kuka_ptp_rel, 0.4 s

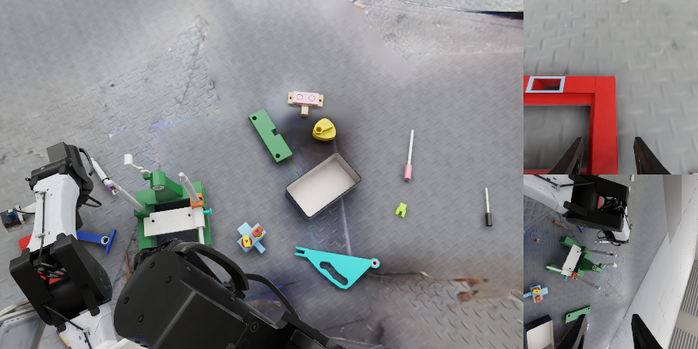R joints 40 69 89 -62 1 -80, 244 39 453, 57 47 -67, 62 29 73, 42. L joints 9 169 142 -64 -47 -95, 494 371 31, -13 72 -68, 98 21 3, 49. Camera 165 -64 875, 34 -10 -93, -29 -96 0

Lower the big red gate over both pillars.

R: PTP_REL {A1 0.00, A2 0.02, A3 0.00, A4 0.00, A5 0.09, A6 0.01}
L: PTP_REL {A1 -0.05, A2 -0.10, A3 -0.33, A4 0.04, A5 0.00, A6 -0.05}
L: GRIP(49.2)
